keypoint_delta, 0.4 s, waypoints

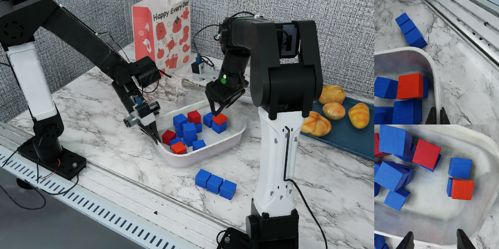R 90 533 712, -16 98 15, 69 0 73, 44. L -80 594 648, 52 63 -58, -84 26 -47, 6. Camera 658, 0 64 77, 100 0 0

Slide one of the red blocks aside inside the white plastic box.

R502504556498500505512499503 L500500500504499502496501498
